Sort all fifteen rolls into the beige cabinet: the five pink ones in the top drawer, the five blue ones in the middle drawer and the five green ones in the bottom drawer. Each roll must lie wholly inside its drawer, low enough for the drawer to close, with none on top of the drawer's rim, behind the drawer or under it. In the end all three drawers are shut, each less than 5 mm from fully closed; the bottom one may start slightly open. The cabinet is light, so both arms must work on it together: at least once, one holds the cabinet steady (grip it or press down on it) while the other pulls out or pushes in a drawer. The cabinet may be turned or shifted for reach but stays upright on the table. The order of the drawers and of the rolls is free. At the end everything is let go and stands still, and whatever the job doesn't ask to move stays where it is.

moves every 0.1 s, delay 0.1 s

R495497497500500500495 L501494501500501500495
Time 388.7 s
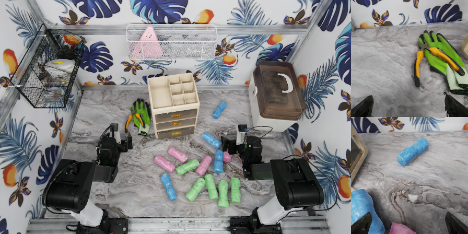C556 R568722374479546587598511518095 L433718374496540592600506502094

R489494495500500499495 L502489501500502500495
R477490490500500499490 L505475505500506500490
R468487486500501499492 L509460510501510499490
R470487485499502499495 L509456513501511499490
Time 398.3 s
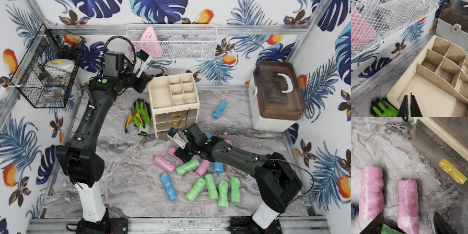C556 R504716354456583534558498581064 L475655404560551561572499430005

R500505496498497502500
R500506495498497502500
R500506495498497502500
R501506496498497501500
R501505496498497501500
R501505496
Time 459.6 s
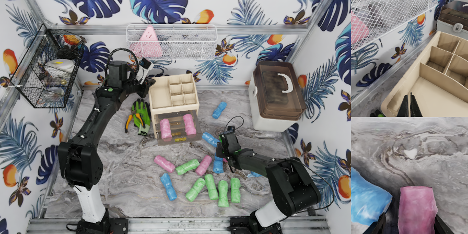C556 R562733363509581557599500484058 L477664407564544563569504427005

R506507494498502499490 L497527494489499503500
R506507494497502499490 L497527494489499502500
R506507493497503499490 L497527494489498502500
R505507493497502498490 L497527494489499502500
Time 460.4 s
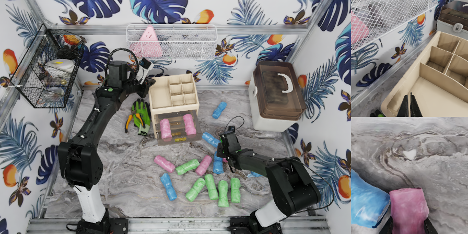C556 R562733364509581558599500484031 L477664407564544563569504427005

R504507493497502499490 L497527494489499502500
R505507494497502499490 L497527494489499502500
R504506494497502499490 L497527494489498503500
R504506494497502499495 L497527494490498503500
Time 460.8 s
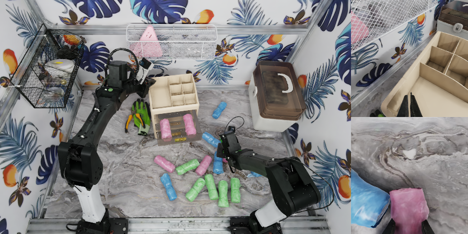C556 R562733363510581558599500484027 L477664407564544563569504427005

R504506494497502499495 L497527494489499503500
R504500494497502499495 L496527494489498502500
R504493494497502499505 L496527494489498502500
R500474495497501498500 L497527494489499502500
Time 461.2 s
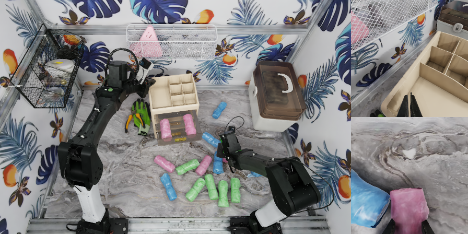C556 R562733363510581557599500483027 L477664407564544563569504427005

R496455496498500499500 L497527494489499502500
R486434500500498499500 L497527494489499502500
R478420505503497500500 L497527494489498503500
R474419503502496500500 L497527494489498503500
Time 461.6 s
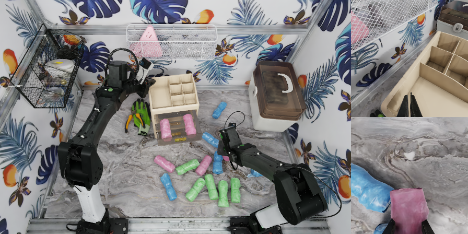C556 R559719364509583555599499486027 L477664407564544563569504427005

R476424498499496499500 L497527494489498503500
R479428494498496498500 L496527494489498502500
R478428494498496498500 L496527494489498502500
R474430494498495497500 L496527494489498502500
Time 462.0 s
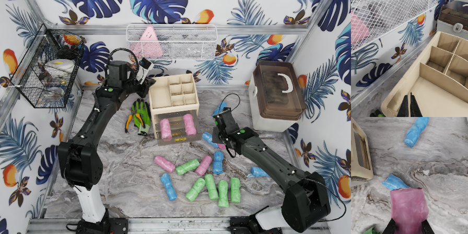C556 R550698366504582557600501492027 L477664407564544563569504427005

R471435495498495497500 L496527494489499502500
R463446494497494496500 L496527494489498502500
R458454493497494496500 L497527494489499502500
R458467493498495496500 L497527494489499503500
